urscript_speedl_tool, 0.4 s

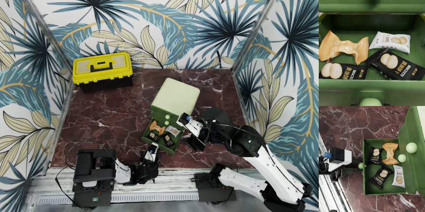R 113 661 256, -59 74 32, 47 -1 88, 58. L -9 917 270, 38 34 86, 91 0 -41, 23. Camera 962, 1 86 51, 100 -1 0

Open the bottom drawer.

speedl(in_tool([0.000, 0.000, 0.000, 0.00, 0.00, 0.00]), a=5) # right
rq_move(91) # right
speedl(in_tool([-0.011, 0.001, -0.030, 0.00, 0.00, 0.00]), a=5) # left
rq_move(207) # left
